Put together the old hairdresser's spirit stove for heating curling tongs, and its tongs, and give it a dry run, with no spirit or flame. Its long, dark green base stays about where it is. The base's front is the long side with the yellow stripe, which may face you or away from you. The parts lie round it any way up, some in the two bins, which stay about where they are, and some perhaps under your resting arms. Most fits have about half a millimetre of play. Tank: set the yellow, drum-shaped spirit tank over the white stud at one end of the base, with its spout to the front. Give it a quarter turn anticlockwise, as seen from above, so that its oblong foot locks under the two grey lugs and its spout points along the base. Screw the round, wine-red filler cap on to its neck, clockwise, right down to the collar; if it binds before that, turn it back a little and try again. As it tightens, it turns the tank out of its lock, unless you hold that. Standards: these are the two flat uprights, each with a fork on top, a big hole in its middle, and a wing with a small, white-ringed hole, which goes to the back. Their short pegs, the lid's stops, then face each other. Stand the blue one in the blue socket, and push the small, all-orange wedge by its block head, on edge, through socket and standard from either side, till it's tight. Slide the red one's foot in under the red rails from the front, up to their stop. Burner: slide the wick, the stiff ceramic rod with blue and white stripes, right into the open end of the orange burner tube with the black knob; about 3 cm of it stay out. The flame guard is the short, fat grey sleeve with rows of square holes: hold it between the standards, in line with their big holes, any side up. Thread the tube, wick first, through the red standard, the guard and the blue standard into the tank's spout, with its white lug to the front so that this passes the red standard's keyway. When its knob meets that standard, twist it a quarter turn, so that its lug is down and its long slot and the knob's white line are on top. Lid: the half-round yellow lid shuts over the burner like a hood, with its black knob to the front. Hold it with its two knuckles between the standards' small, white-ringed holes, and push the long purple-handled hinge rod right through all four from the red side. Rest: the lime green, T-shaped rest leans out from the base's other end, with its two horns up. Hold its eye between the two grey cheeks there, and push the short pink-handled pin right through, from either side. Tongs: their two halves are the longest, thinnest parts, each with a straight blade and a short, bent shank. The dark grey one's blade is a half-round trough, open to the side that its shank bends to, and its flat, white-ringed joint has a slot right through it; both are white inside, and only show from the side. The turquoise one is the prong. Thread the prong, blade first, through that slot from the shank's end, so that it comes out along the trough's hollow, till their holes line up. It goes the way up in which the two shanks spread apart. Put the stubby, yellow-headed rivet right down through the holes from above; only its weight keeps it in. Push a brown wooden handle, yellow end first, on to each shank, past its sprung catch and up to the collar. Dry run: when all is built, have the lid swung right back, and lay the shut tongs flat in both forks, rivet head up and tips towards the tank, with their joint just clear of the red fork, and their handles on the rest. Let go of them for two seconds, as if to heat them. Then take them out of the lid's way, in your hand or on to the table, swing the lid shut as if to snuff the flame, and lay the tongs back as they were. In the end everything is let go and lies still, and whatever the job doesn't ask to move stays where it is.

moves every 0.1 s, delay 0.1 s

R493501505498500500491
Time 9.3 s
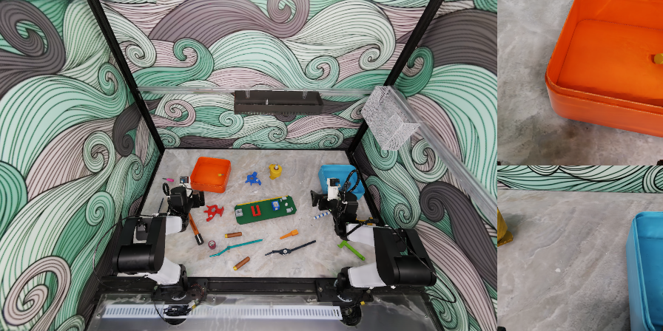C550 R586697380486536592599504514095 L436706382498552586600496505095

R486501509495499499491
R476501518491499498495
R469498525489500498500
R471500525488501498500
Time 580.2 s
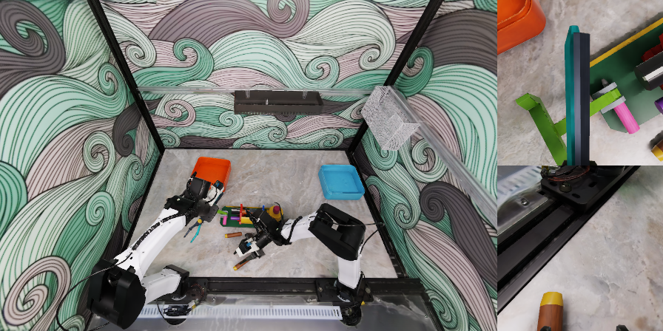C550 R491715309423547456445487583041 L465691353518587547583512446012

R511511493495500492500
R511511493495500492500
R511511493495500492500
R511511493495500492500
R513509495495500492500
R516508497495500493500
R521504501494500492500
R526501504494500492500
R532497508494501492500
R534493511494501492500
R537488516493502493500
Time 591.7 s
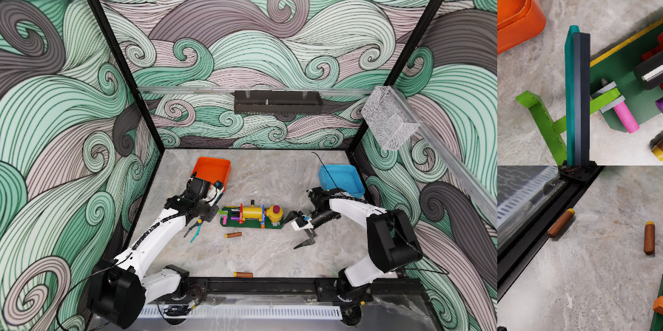C550 R541693324418547467458492591094 L465691353518587547583512446012

R532513510491508491500
R529514514493508492500
R527515517494508492500
R526515519495508493500
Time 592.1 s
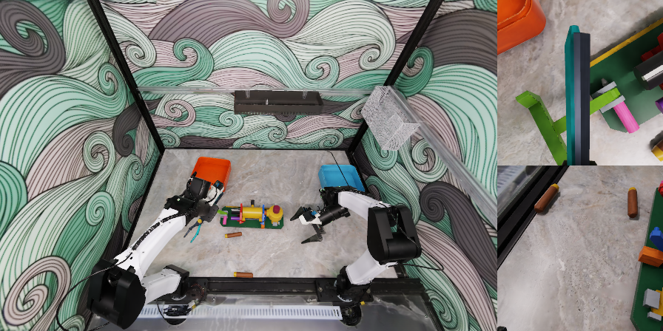C550 R550696331418551476470497595094 L465691353518587547583512446012

R521518524497510492500
R515520529498511492500
R510519527499510493500
R498520530498513493500
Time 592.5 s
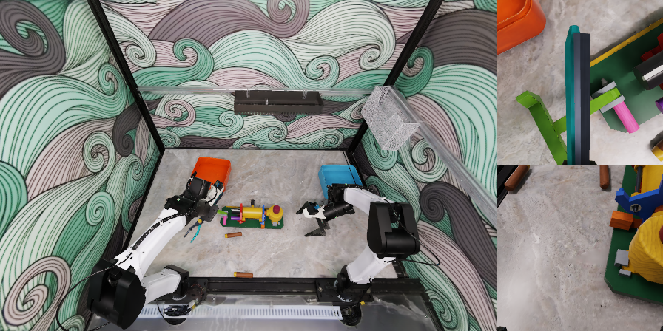C550 R556699339418556486480496598094 L465691353518587547583512446012

R488521531497515492500
R485520527496514493500
R480518520495512494500
R481514517495511495500
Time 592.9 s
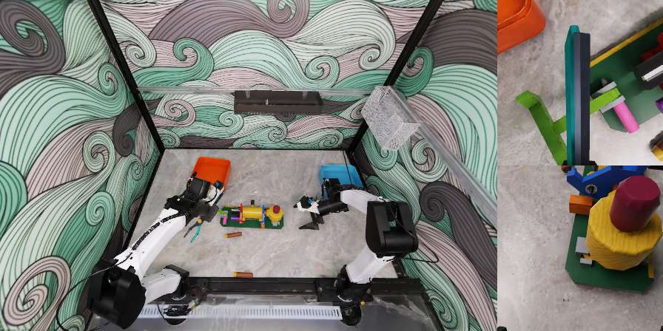C550 R553703349420560496492495600094 L465691353518587547583512446012

R481512513496510496500
R483511510497509496500
R487510508497508496500
R491507507498506497500
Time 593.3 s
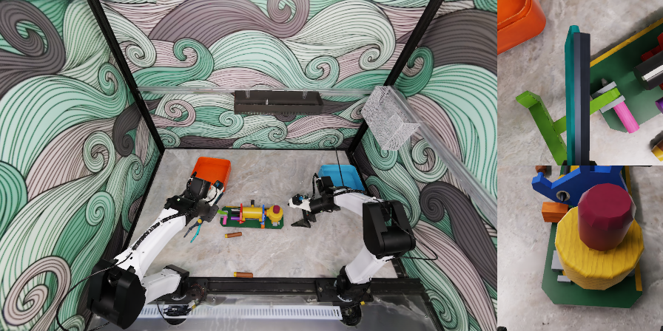C550 R547706353422562500499498600094 L465691353518587547583512446012

R492506506499505497500
R492506503499504497500
R491506501499503497500
R491506500498503498500
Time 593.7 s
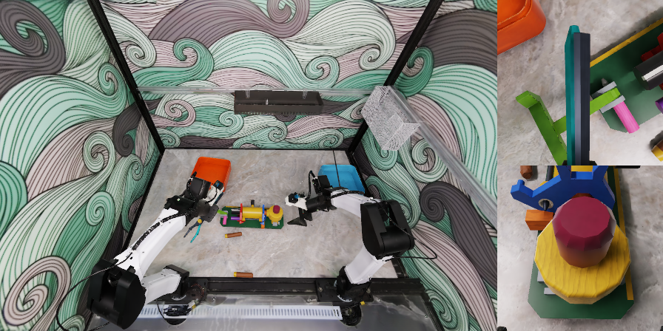C550 R544706355422563503503498600094 L465691353518587547583512446012

R492506501499503498500
R495506500499502498500
R498506499499502498500
R499506498
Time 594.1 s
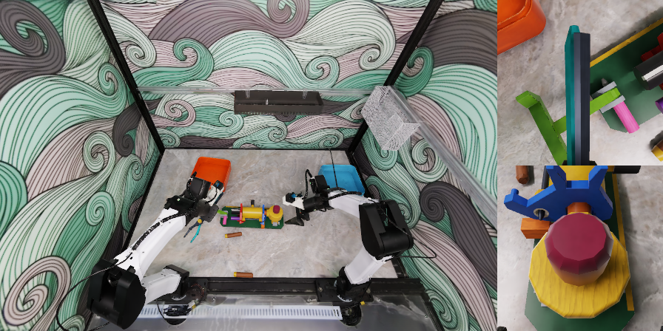C550 R542706355423563504504499600094 L465691353518587547583512446012

R500506498
R500506497
R500506497
R500505497
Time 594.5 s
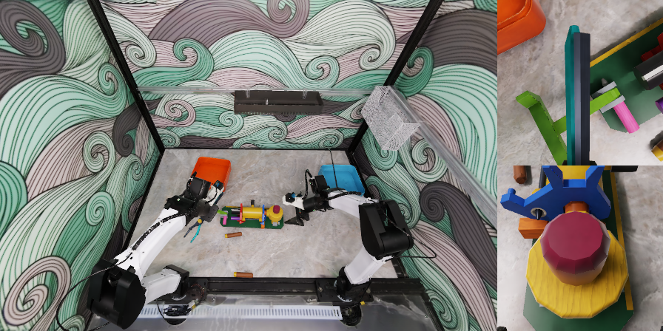C550 R542707355423564504505499600094 L465691353518587547583512446012

R499503499
hold
hold
hold
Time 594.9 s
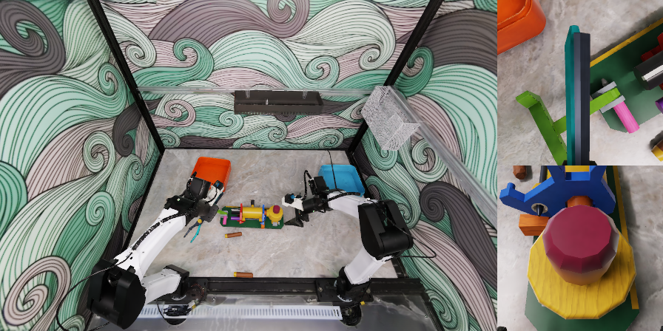C550 R542708355424565504506500600094 L465691353518587547583512446012

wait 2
R500502499499499500500
R500505498498499499500
R497507498
R493510498
R487514499
R483519500498500500500
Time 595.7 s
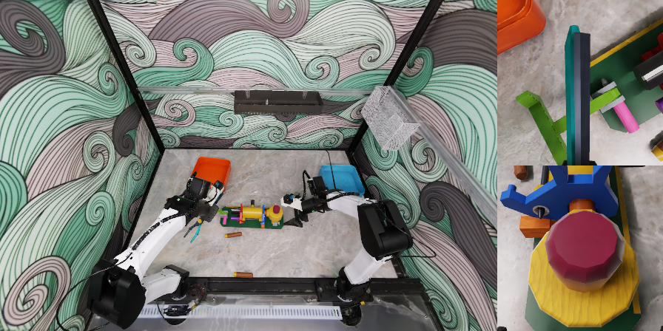C550 R541708354424565504504499600094 L465691353518587547583512446012

R483522501
R485521503
R490515505
R492512505
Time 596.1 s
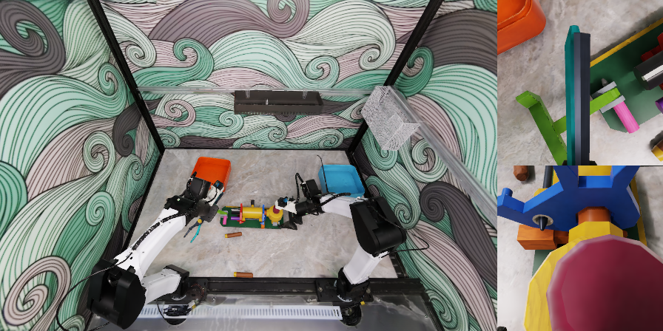C550 R535713353424565502503501600094 L465691353518587547583512446012

R493512504
R494512503
R494513502
R495512502
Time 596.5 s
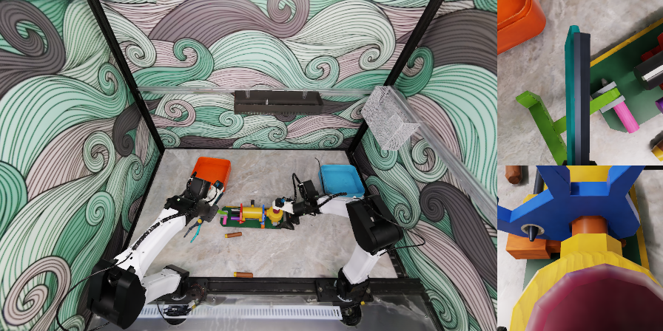C550 R533714354424565503504500600094 L465691353518587547583512446012

R496511501
R497511501
R497511501
R498507502499500500500
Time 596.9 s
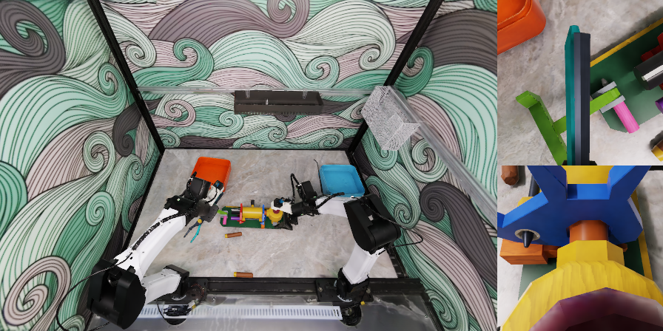C550 R532715354424565504505500600094 L465691353518587547583512446012

R499503503500500500500
R500503502
R500503502
R500503502
R500503502
R500503502
R500503502
R500503502
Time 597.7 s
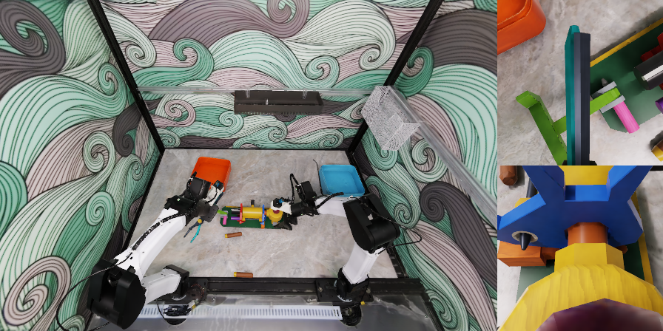C550 R531716355424564504505499600094 L465691353518587547583512446012

R500503502
R500501502
R500500502
R499498502
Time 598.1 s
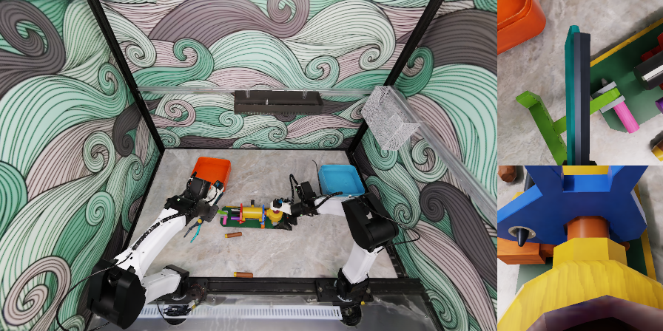C550 R531717355424565503505500600094 L465691353518587547583512446012

R499498502
R499499502
R500499502
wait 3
R500499500500500500491
R500500500500500500491
R500500500500500500482
R500500500500500500482
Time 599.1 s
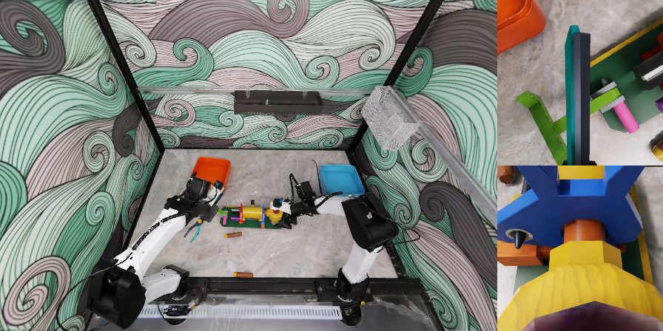C550 R531716355424565504505500600084 L465691353518587547583512446012

R500500499500500500482
R500500499500500500491
R500500499500500500491
R500500500500500500491
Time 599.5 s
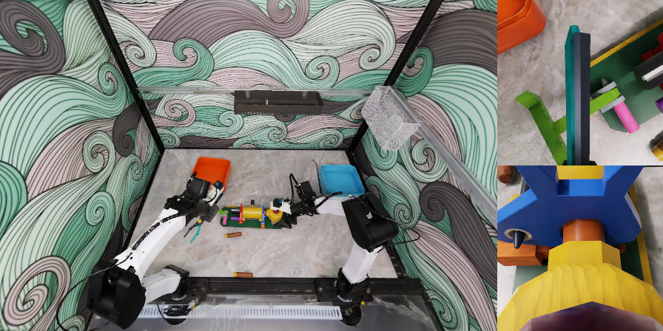C550 R531716355424565504505500600082 L465691353518587547583512446012

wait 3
R503499509504502499490
R506497518507504498490
R509497527510502497490
R510496535512500496490
R513497538511498495490
R515499538510497495490
R517500536510497494490
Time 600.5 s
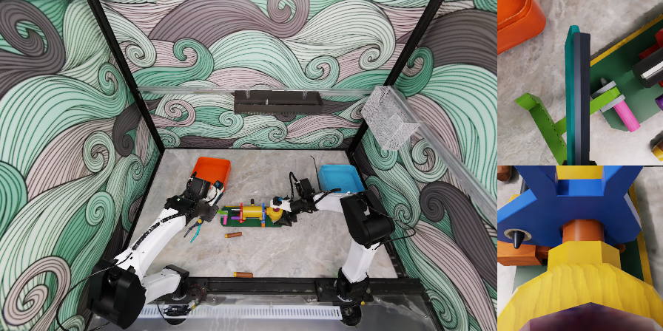C550 R531716358424565500500500600082 L465691353518587547583512446011

R519501533510497494490
R521502531509497494490
R523503530509497493490
R524504529508497493490
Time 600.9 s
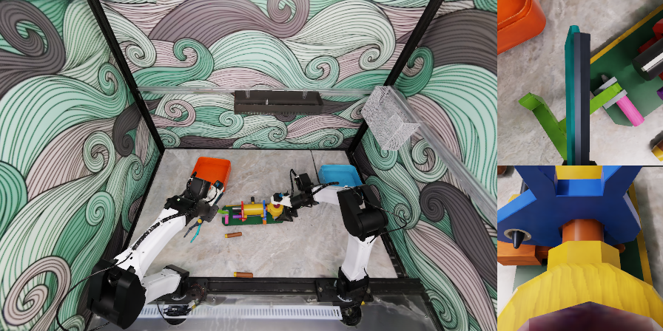C550 R533716362424565495494500600082 L465691353518587547583512446011

R525504527508497493490
R526505525508497493490
R527506523507497492490
R528507522507498492490
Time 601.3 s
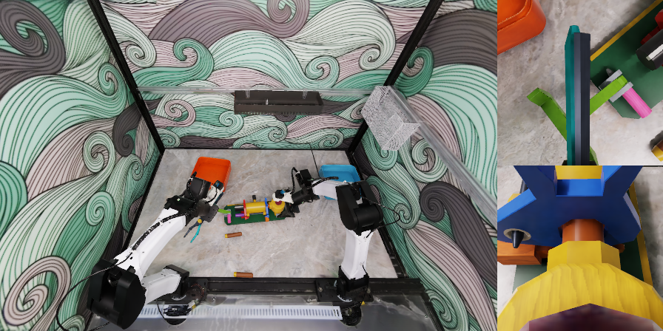C550 R535716366424565492489500599082 L465691353518587547583512446011

R528507521506498492490
R529507519506498492490
R530508518506498492490
R531508517505498492490
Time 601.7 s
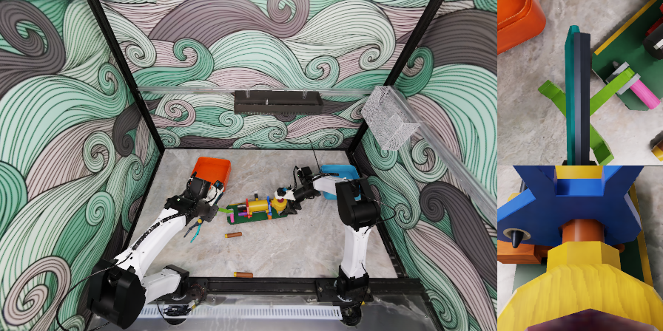C550 R538716369425566489485500599082 L465691353518587547583512446011

R532508516505498492490
R532509515505498492490
R532509513504499493490
R532509512504499493490
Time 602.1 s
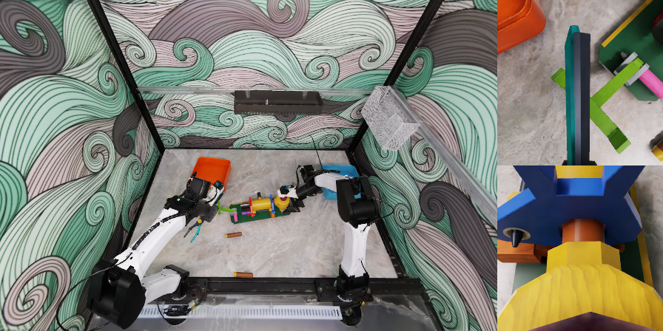C550 R541716371426566487482500598082 L465691353518587547583512446011

R533509512504499493490
R534509511504500493490
R534509510504500493490
R530509508503500493490
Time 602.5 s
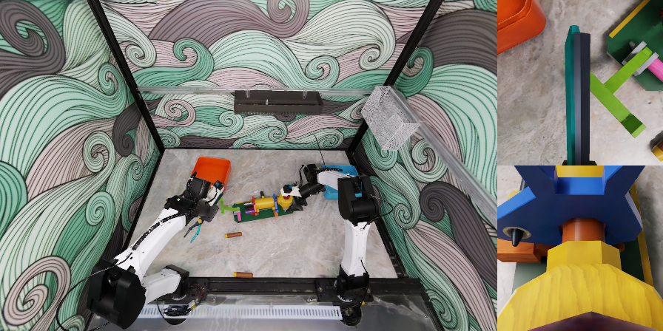C550 R545716373426566487482500598082 L465691353518587547583512446011

R525509507503500493490
R521509506504499493490
R519509505503500493490
R515508503503499495490
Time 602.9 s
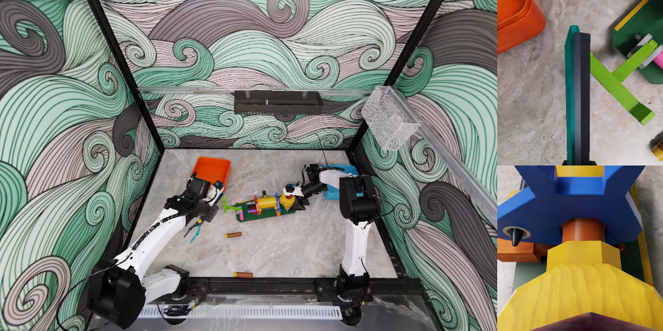C550 R547716373426566487482500598082 L465691353518587547583512446011

R511506502502498496490
R509505500502498497490
R507504500502498498490
R505503498501498499490
R502502497501497500490
R500501496500497501490
R499500495500497501490
R499500495500497501490
R499500496500497501490
R500500496500497501490
R500500496500497501490
R500500496500497501490
R500500496500497501490
R500500496
R499500495
R499500495
R500500496
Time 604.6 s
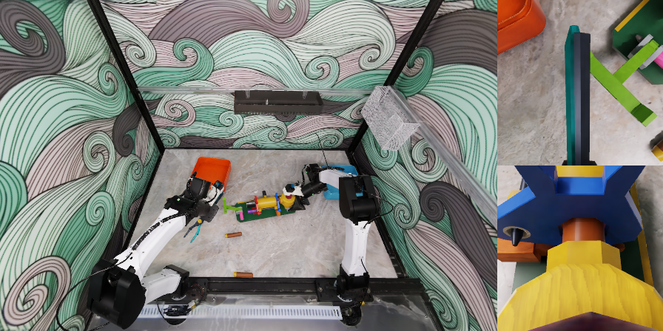C550 R547716373426566486481500598082 L465691353518587547583512446011

R500500496
R500500496
R500500496
R500500496
R500500498 L495500501500498500490
R501500500500500500490 L490500503500496500490
R501500500500500500514 L477500506500492500490
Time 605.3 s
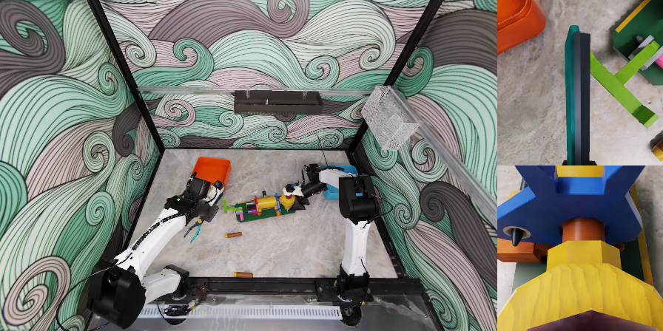C550 R547716373426566486480500598082 L465691353517587547584512446011

R500500500500500499514 L465500508500488500490
R503498501499501499511 L459500509500486500490
R506496501497504498500 L460500507500486500490
R513491503496505498500 L470500505500490500490
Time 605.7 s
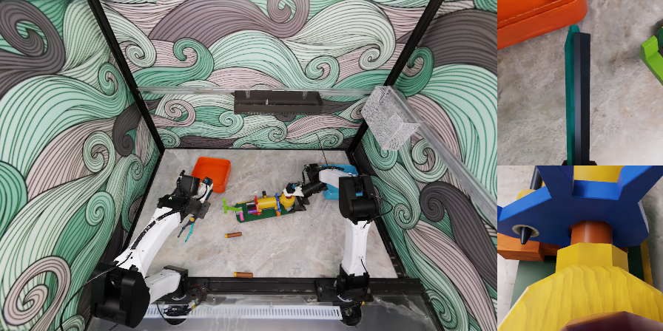C550 R547716373426566485476495597094 L453691356510587549591512460011

R519485505495506498500 L479500504500493500490
R524474506495506498500 L490499502
R525467503494506497500 L496499501
R515461495493505496500
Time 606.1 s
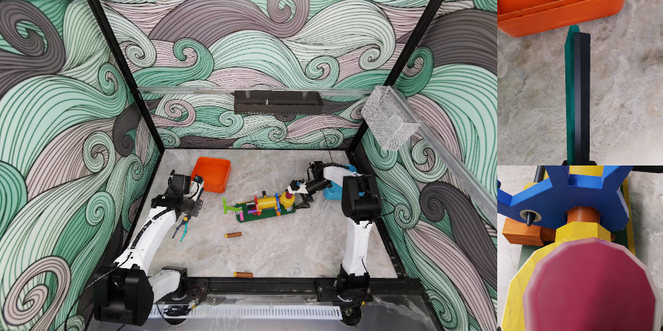C550 R552712375425565487476493597094 L447691357506587549594512468011

R504455489493505495500
R498455486493505495500
R491452485495506494500
R484452483495506494500
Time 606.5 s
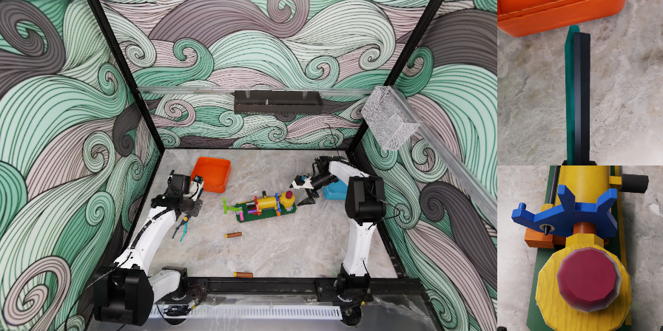C550 R555702374426566486476494597094 L446691357505587550594513468011

R480453481494507493500
R486465487494507494500
R485468487495509493500
R482469485495510493500
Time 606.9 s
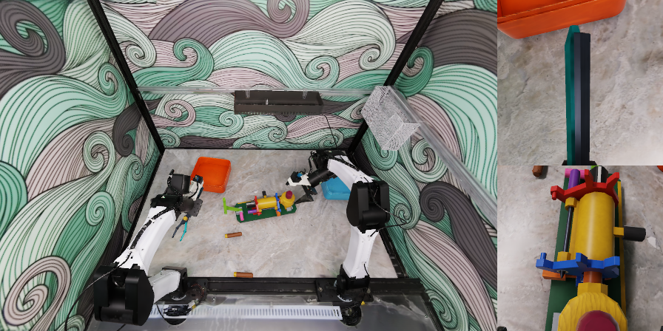C550 R548690370428568485474494596094 L446690357506587550594513467011

R476465481495510492500
R481472485496509493500
R481476485496510493460
R479480485495511492460
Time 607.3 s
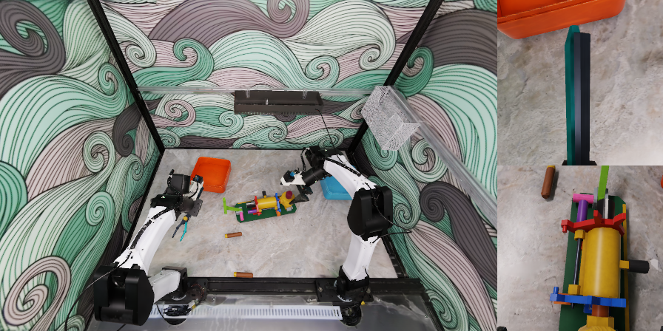C550 R540683365431571485473494596085 L446690357506587550594512467011

R473478482497511491465
R479480487498510493486
R477484488499511494493
R475489488499513493500
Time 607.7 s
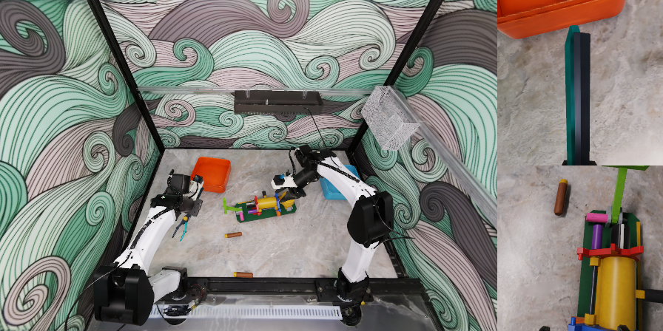C550 R532678358435574483472498596042 L446690357506587550594512467011

R469491486500513493500
R464496481501512493500
R465501483501513493500
R467506487501514493500
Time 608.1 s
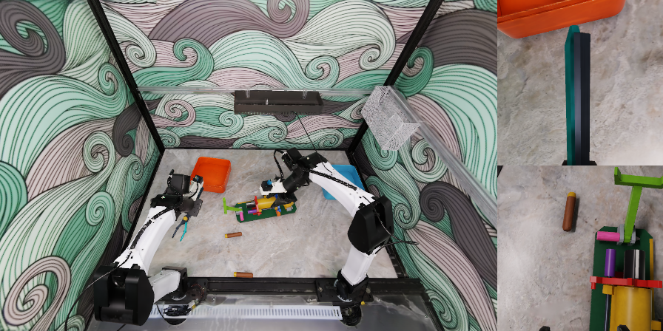C550 R522678350440578483472499596042 L446690357506587550594512467011

R467511491502515494500
R468515493503515495500
R468517494503515496500
R478507502503515498500
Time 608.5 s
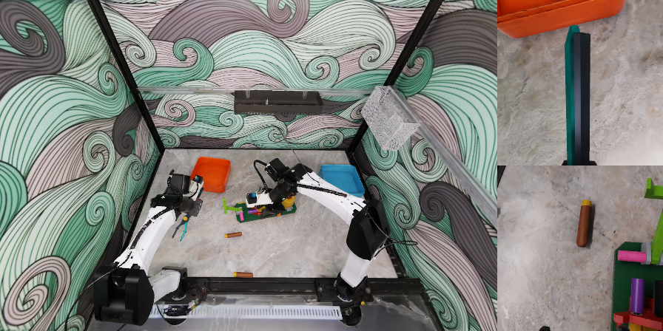C550 R512685342447583483472502596042 L446690357506587550594512467011

R478511504503514499500
R477519503503514499500
R475528500502513498500
R478522501502512499500
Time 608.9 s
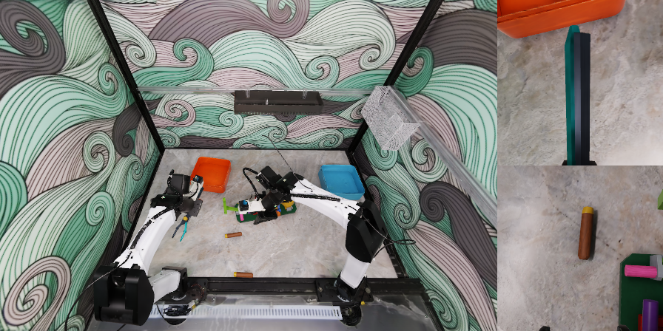C550 R506691339450585486474501597042 L446690357506587550594512467011

R480521506502513500500
R483520509502513501500
R483520508502513501500
R484520507501512501500
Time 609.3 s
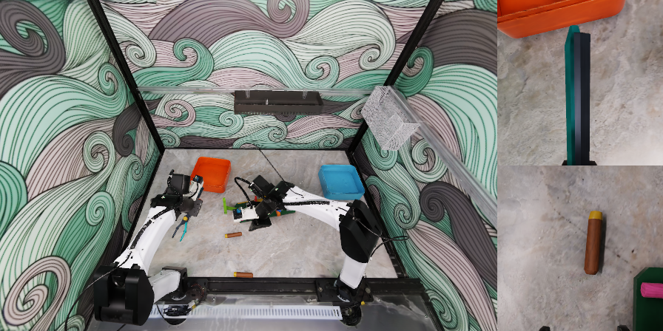C550 R502698336452587487475501597042 L446690357506587550594512467011

R485515506501511501500
R487510508501511502500
R488508509501511502500
R490508508501511502500
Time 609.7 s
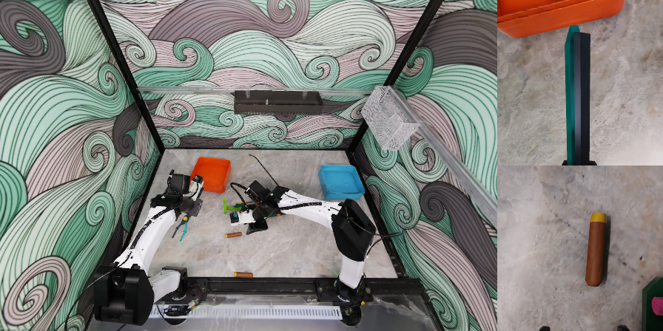C550 R500703335453587488476500597042 L446690357506587550594512467011

R490509507501511501500
R491509506501511501500
R490509506500511501500
R492506507500511502500
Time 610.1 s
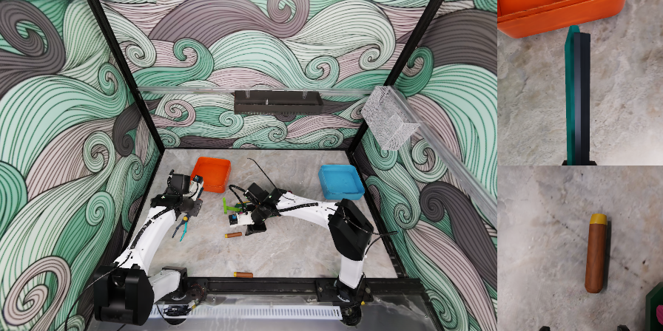C550 R498706335453588489476500597042 L446690357506587550594512467011

R492504508500510502500
R493501508500510502500
R493500508500510502500
R494499507501510502500
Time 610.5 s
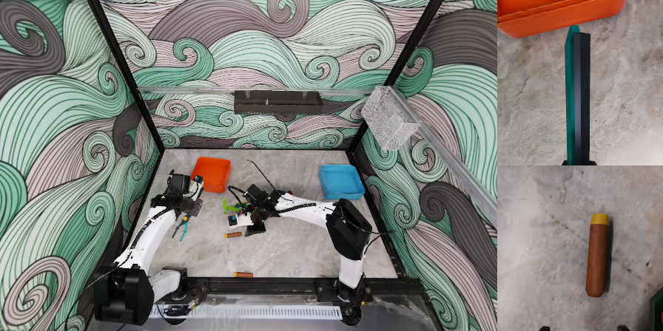C550 R498708335453588488477500597042 L446690357506587550594512467011

R493499507501510502500
R494499506500509502500
R495497505500508502500
R497497504499507501500
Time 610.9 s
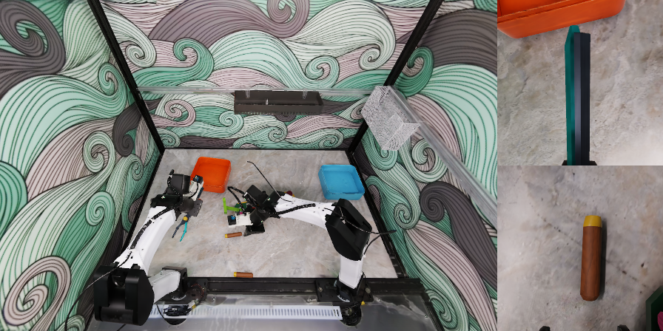C550 R497708336452587492480499598042 L446690357506587550594512467011

R499498502499505501500
R500497501
R500497500
R500496499
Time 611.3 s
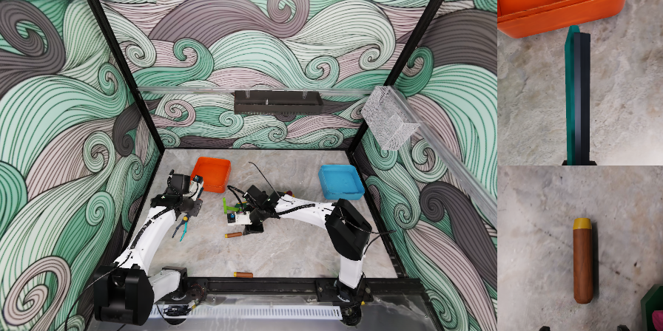C550 R497709337451587493486500599042 L446690357506587550594512467011

R500496500
R500496500
R500496500
R500497500
R500497500
R500497500
R500497500
hold
